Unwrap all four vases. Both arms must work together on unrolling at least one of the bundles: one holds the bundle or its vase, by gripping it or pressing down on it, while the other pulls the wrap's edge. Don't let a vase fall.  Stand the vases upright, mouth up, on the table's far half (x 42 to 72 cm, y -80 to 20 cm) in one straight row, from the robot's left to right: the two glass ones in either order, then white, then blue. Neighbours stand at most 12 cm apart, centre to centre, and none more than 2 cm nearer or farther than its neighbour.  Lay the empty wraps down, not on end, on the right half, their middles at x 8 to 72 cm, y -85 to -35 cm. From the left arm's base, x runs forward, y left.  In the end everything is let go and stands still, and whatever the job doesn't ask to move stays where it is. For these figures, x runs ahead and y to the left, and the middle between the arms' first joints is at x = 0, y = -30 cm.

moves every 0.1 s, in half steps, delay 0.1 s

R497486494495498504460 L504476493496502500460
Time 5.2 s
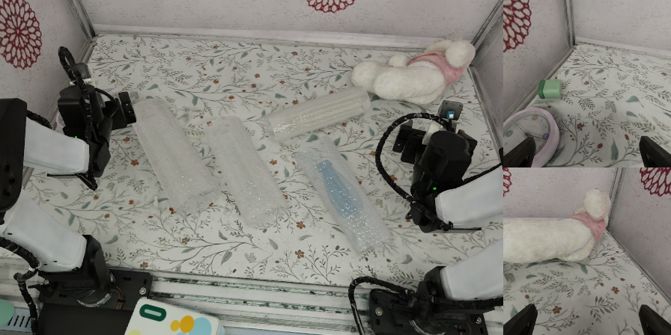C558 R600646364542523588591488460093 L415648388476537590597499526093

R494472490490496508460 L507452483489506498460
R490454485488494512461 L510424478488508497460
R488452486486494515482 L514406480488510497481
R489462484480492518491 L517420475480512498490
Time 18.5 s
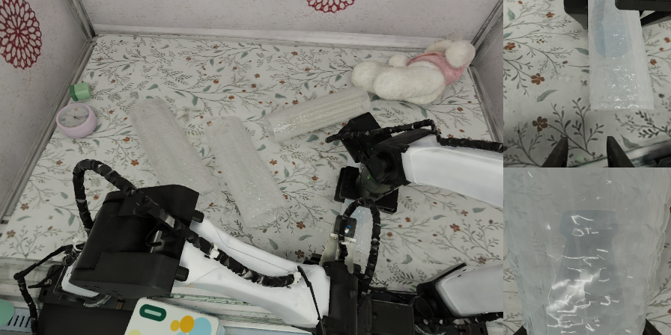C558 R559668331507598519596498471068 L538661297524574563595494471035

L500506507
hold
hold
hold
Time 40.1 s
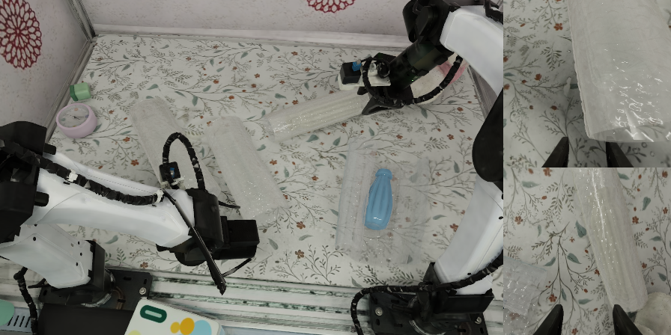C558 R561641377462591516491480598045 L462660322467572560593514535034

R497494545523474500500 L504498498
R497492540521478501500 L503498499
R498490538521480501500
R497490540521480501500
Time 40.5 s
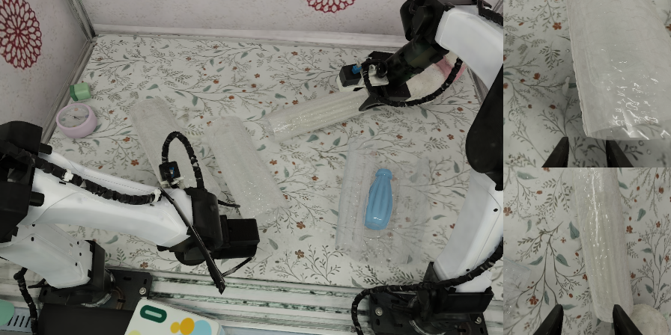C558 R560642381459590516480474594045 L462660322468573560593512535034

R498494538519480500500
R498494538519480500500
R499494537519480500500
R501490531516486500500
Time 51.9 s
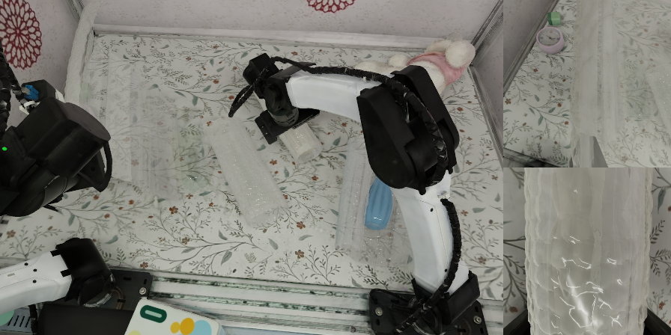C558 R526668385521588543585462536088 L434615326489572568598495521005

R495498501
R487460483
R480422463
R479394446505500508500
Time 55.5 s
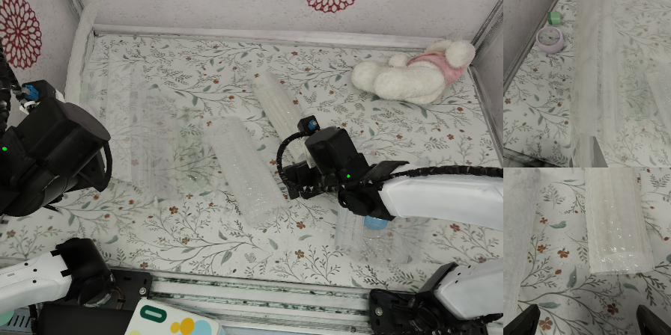C558 R530660348475574563593500537088 L434615326489573568598495521005

hold
R502500501500500500460
R502500501500500500460
R502500501500500500466
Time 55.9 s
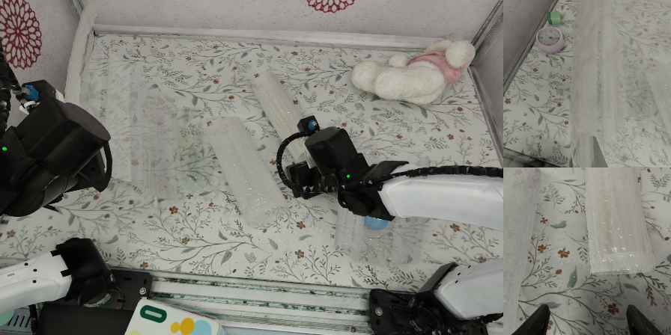C558 R529660347475574563593500537059 L434615326489573568598495521005

R502500501500500500486
R502502501500500500493
hold
hold
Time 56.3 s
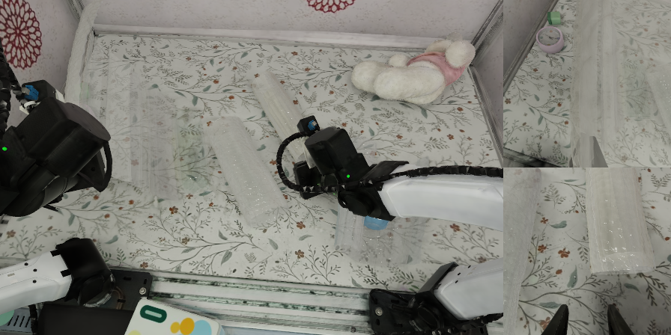C558 R529660347475574563593500537036 L434615326489573568598495521005

hold
R497518517501496498500
R494532529501492498500
R493534531501492498500
R490520536504492500500
R481502540510490503500
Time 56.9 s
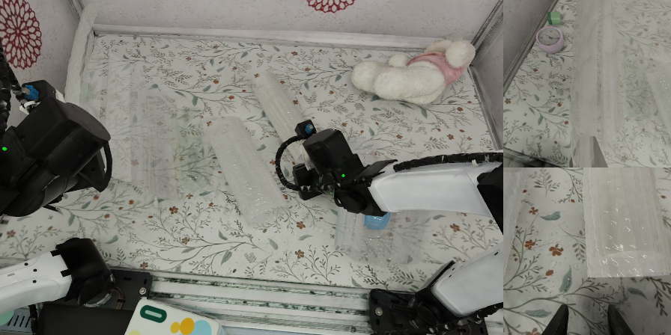C558 R530667350476576560592499538036 L434615326489573568598495521005

R480498542510492503500
R482492538508494502500
R479484539509494505500
R480480537509496505500
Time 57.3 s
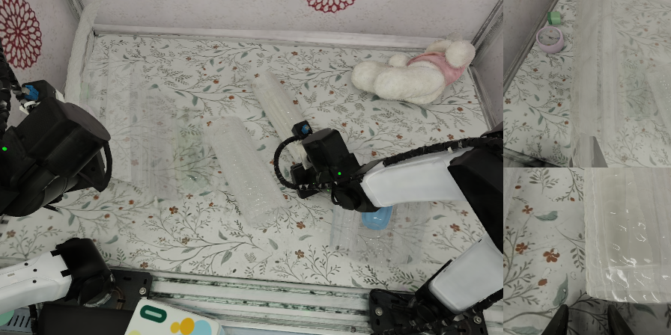C558 R529670353474576560591499540036 L434615326489573568598495521005

R481482535507496504500
R481484533506496501500
R482486534506498501500
R484486530506498501500
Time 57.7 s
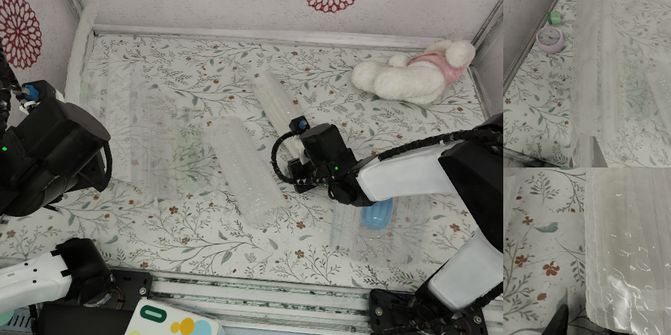C558 R527670356473575560591500541036 L434615326489573568598495521005

R487486525506498501500
R491484520
R491482520506498501500
R492484518
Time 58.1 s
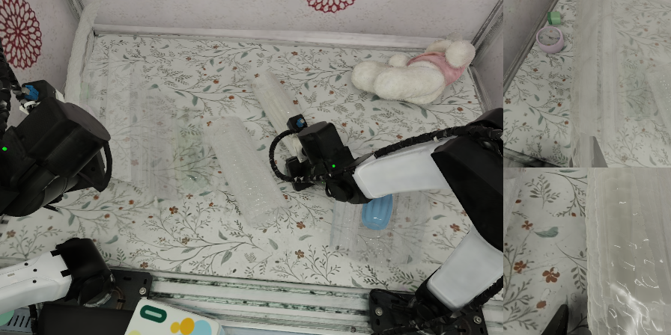C558 R527671357473575561591499541036 L434615326489573568598495521005

R492484518
R494486515
R498492508
R500496504
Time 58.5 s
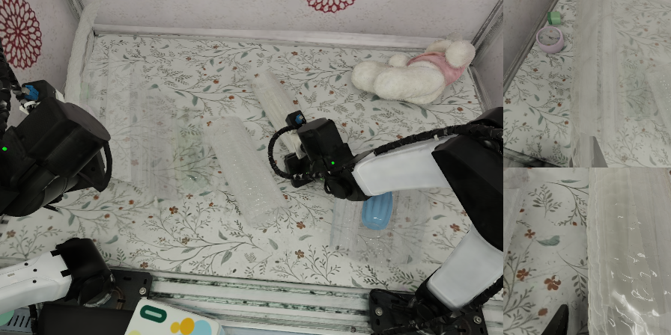C558 R526669359472574562591499542036 L434615326489573568598495521005

R498498503
hold
hold
hold
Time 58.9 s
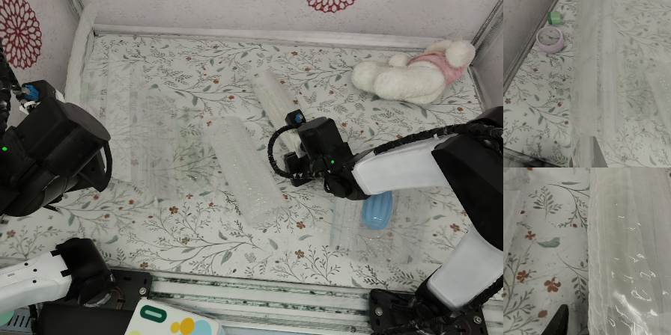C558 R526669359472573562591499542036 L434615326489573568598495521005

hold
hold
R500500500500500500465
R500498500500500500465
R500500500500500500486
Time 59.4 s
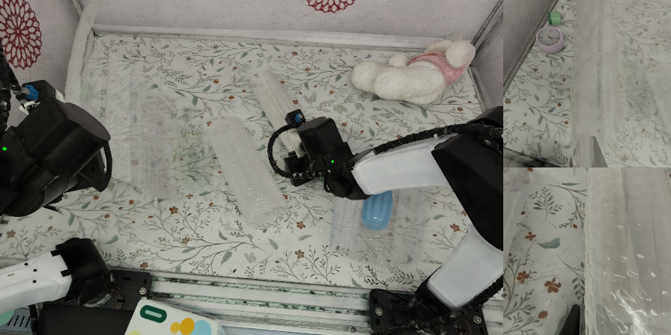C558 R526668360472573563591499542010 L434615326489573568598495521005

R501506491
R501506491
R501506491
R495480488
R493454484
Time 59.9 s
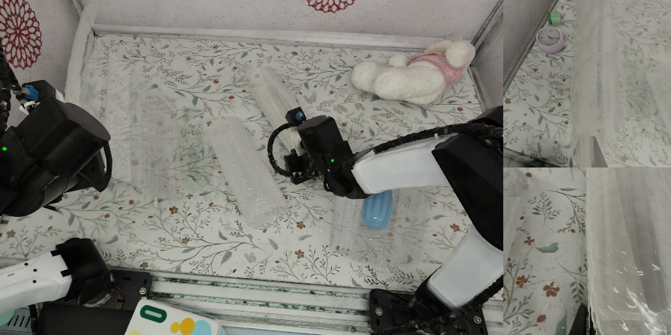C558 R526668360473572563591498541004 L434615326489573568598495521005

R491430481
R486414480
R483410481
R485410482
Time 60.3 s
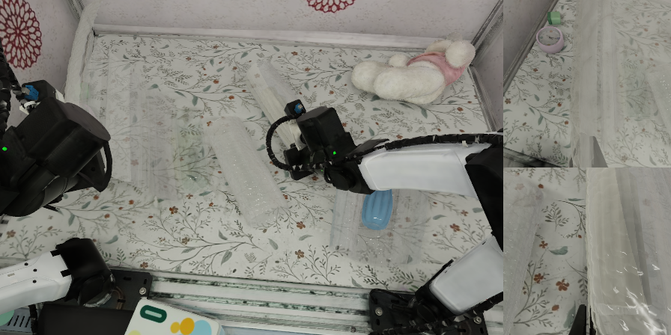C558 R524659359472573562591499542004 L434615326489573568598495521005

R489416479
R491420476
R493426477
R493428477
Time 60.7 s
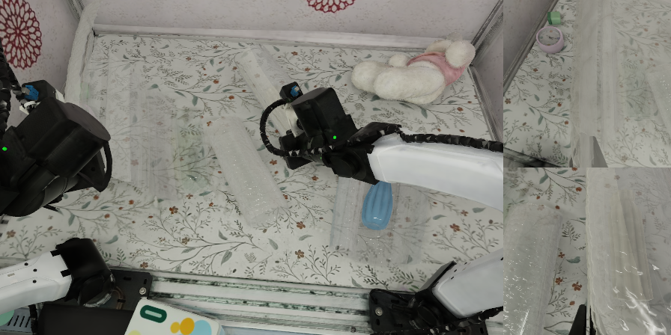C558 R521646357471572563590499543004 L434615326489573568598495521005

R493430477
R493434477
R494436475
R494436475
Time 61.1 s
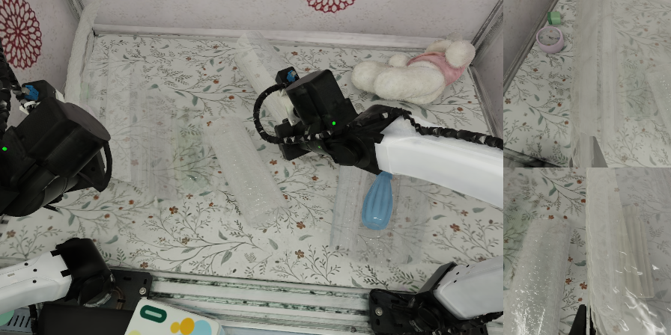C558 R518636355471573562590499543004 L434615326489573568598495521005

R495438476
R497434482498506499497
R503448488500508500497
R510466492503510499497
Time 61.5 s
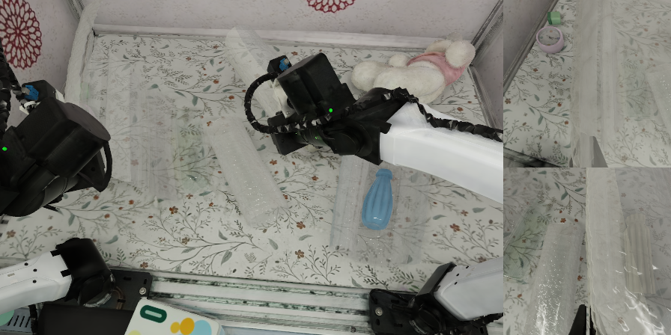C558 R514627352469574560589500545004 L434615326489573568598495521005

R516484493503510499497
R515486495504508498498
R513484498504508500497
R512482500504508500497
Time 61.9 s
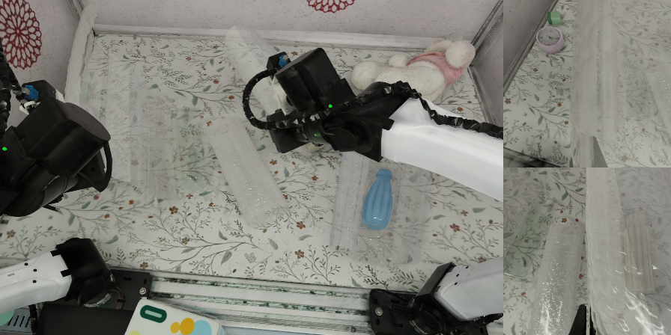C558 R515627351471575560590500544004 L434615326489573568598495521005

R509484501504506500497
R506488501
R502494501
R499496502
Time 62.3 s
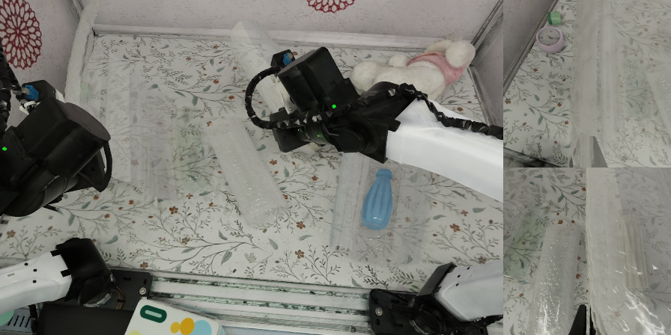C558 R516625351472574562591499542004 L434615326489573568598495521005

R499496502
R496496502
R499496502
R499496502
hold
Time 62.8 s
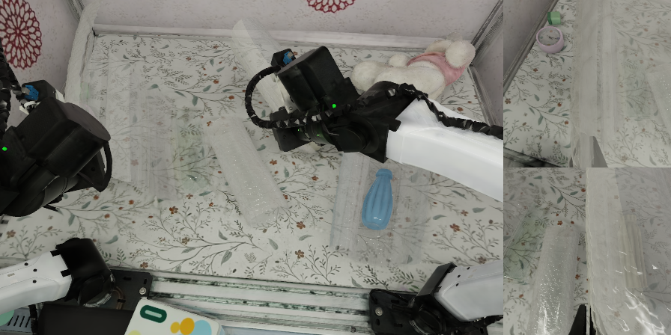C558 R516625351473574562591499541004 L434615326489573568598495521005

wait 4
R513462482502500501498
R529424463503500502498
R555406446
R574412437503502502498
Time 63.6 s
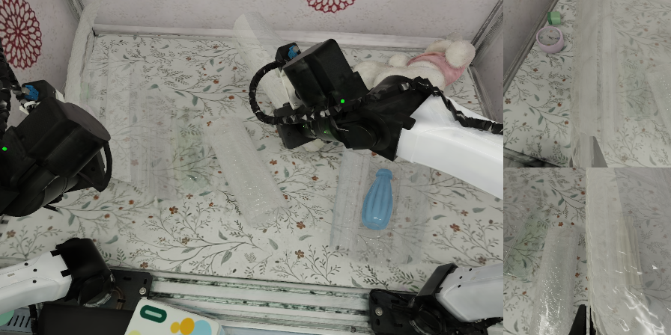C558 R518617349471572563591500542004 L434615326489573568598495521005

R588456438498504496498
R590494446492506493498
R589516455489506491498
R560532466488502488498
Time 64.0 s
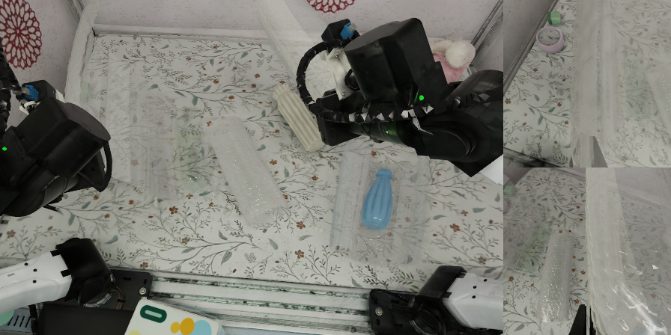C558 R531603340470567568592502539004 L434615326489573568598495521005

R558536465488500488498
R561534464487500490498
R577530457489502491498
R558526465491500492498
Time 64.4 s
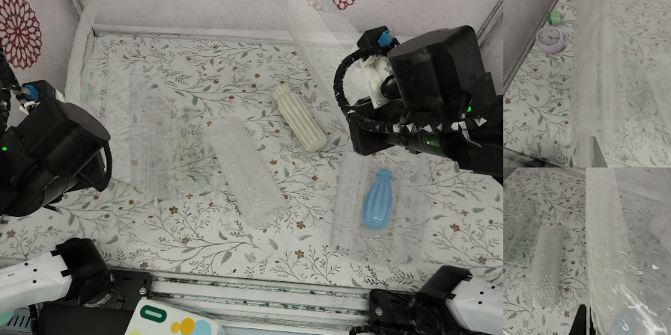C558 R541602336473568568594502535004 L434615326489573568598495521005

R555528465491500492498
R559534467489500491498
R575536463486504492498
R553532469488500493498
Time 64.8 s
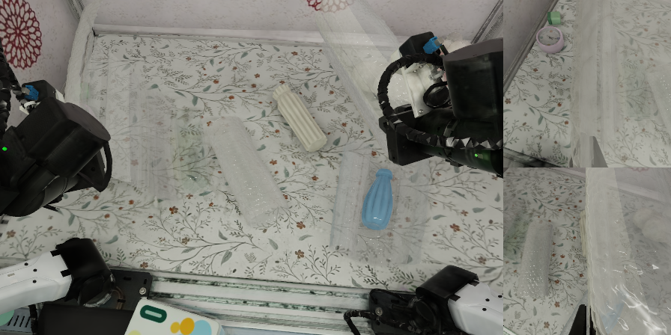C558 R553601331477567570595501530004 L434615326489573568598495521005

R551534469490500494498
R554540472487500495498
R564544475487506495498
R568542475488506497498
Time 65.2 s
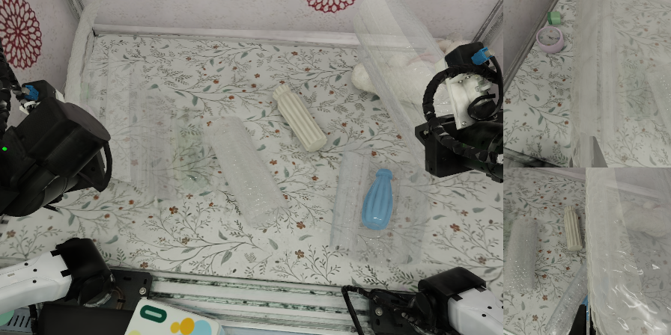C558 R565601326484567572598500522004 L434615326489573568598495521005

R564542475489504498498
R541538482488498500498
R535538481490496501498
R535538484492494502498
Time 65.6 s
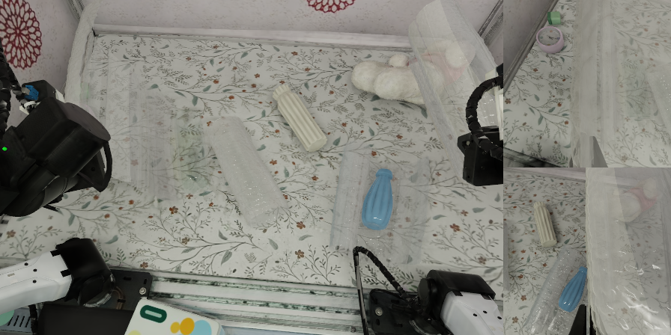C558 R579603323494568573600499509004 L434615326489573568598495521005

R560540482492504502498
R562540481492504505498
R528534491494492506498
R528540496493488508498
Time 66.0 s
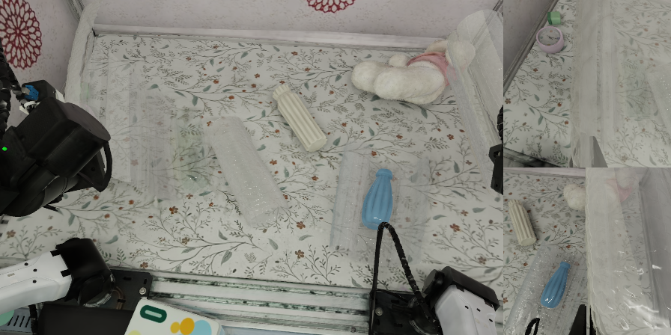C558 R593605319507569572600497493004 L434615326489573568598495521005

R534544497495490509498
R548544494497498510498
R547554495497496510498
R542562499499490509498
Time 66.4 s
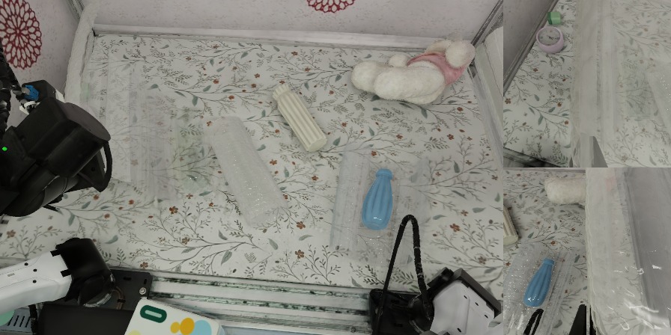C558 R601609317510571570599496489004 L434615326489573568598495521005

R548568501502492508498
R552574503503492506498
R551576507506490506498
R548576510507490504498
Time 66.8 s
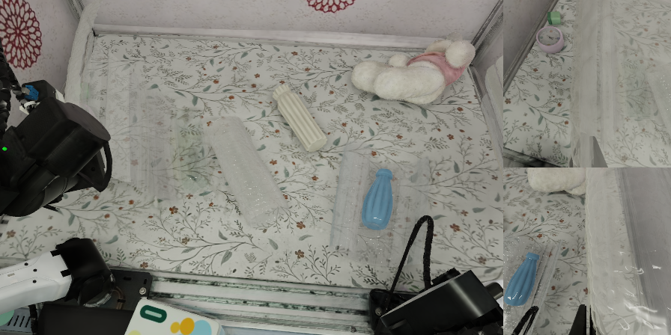C558 R610618315509573568599499487004 L434615326489573568598495521005

R531582511508490507498
R514588511508492510498
R503584511510492511498
R488582512511494513498
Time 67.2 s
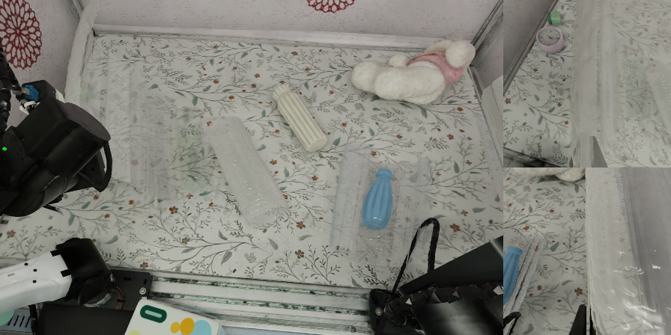C558 R616631315506574567599503488004 L434615326489573568598495521005

R476584514510494518498
R466588515510494522498
R462590513509496531498
R462584513512496535498
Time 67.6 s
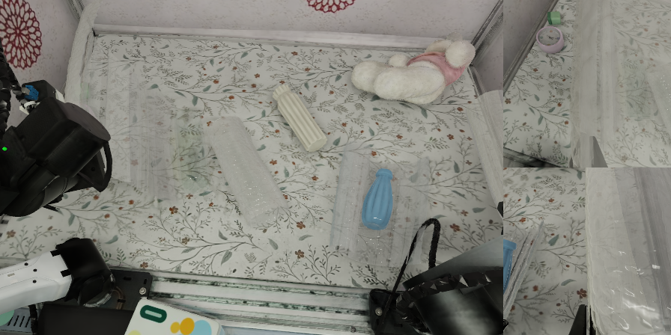C558 R614644315501573568599509489004 L434615326489573568598495521005

R464566514511498532498
R465554512513498538498
R468542511513500538498
R467542508513500540498
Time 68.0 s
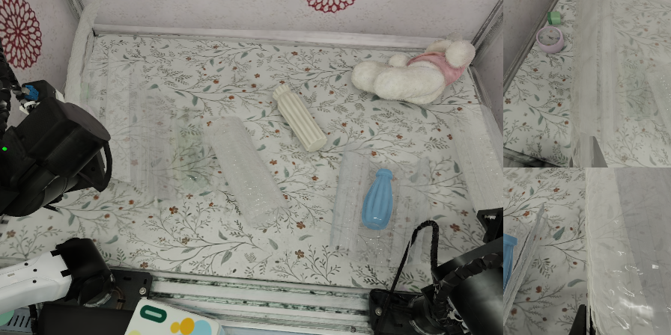C558 R612654316491572569597522490004 L434615326489573568598495521005

R465532505510500534498
R466524506510498529498
R466522506512498528498
R465524505510498529498
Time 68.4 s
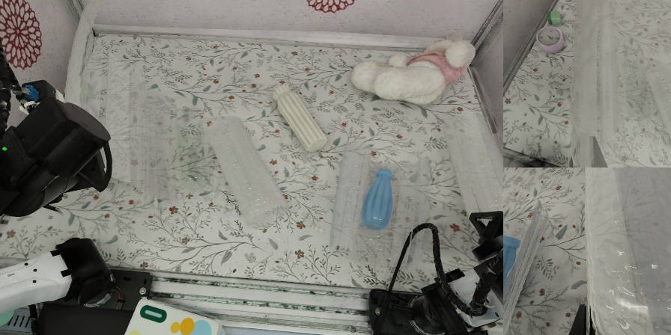C558 R611660317482569570593535490004 L434615326489573568598495521005

R464522502509498528498
R464520502509498528498
R462522501510498529498
R464516502510500527498
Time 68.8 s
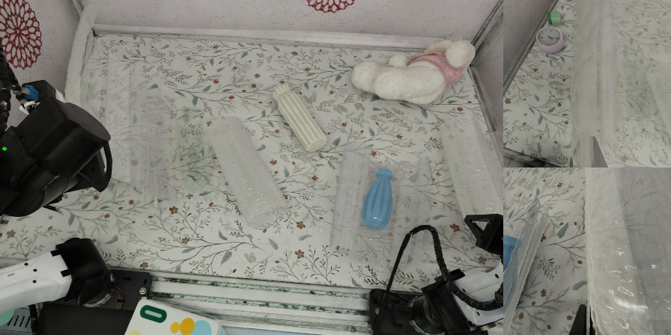C558 R610662317477567571591541490004 L434615326489573568598495521005

R466508503508500521498
R468502502509500517498
R468502502509500517498
R467502501509500517498
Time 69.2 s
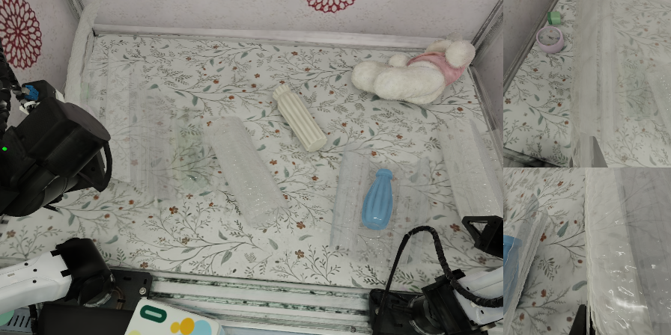C558 R610664317475566571589544490004 L434615326489573568598495521005

R467502501507498516498
R471502502505498515498
R481500500503500511498
R487500499502500508498
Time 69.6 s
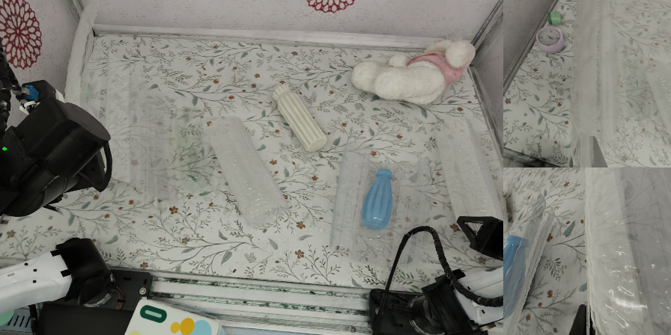C558 R607664317472563573587548492004 L434615326489573568598495521005

R491500499
R494500499
hold
hold
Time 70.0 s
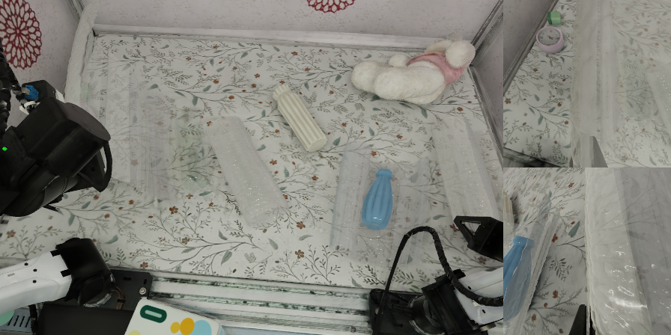C558 R606664318470561574586551492004 L434615326489573568598495521005

hold
hold
hold
R503502499499500497540
R503502499499500497540
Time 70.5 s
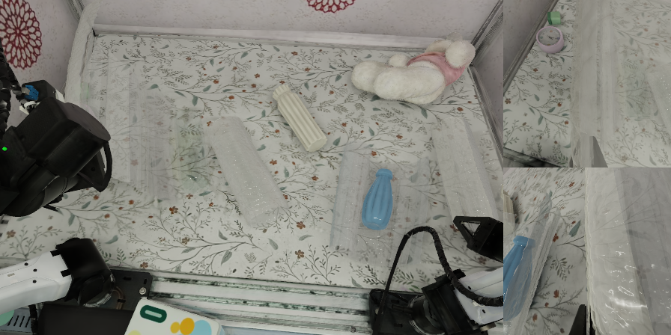C558 R606664317470561573586551492010 L434615326489573568598495521005

R503500499499500497529
hold
hold
hold
